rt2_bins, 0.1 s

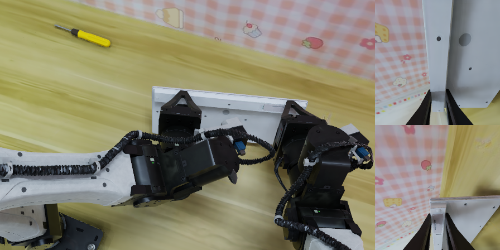R 345 -112 122, 83 31 -46, -45 -11 -89, 24. L 291 73 128, 87 26 -42, -41 -8 -91, 24. Camera 39 -33 764, 31 12 -94, 36 -93 0

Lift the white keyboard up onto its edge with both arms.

0 124 130 127 130 115 122 255 127 131 126 130 117 125 255
